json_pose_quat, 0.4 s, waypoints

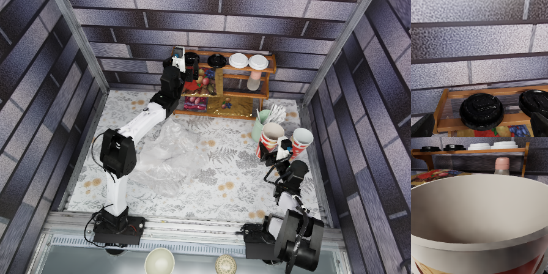R 325 -295 204, 94 34 -3, 34 -94 -2, 78. L 593 81 381, 99 -12 6, -12 -99 -1, 94. Camera -161 -34 1002, 53 1 -85, 6 -100 2
{"right": {"position": [0.325, -0.295, 0.204], "rotation": [0.129, -0.710, -0.118, -0.683], "gripper": 0.078}, "left": {"position": [0.593, 0.081, 0.381], "rotation": [0.041, 0.685, -0.042, 0.726], "gripper": 0.094}}

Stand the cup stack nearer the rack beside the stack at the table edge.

{"right": {"position": [0.256, -0.444, 0.195], "rotation": [0.022, -0.729, -0.007, -0.684], "gripper": 0.077}, "left": {"gripper": 0.095}}
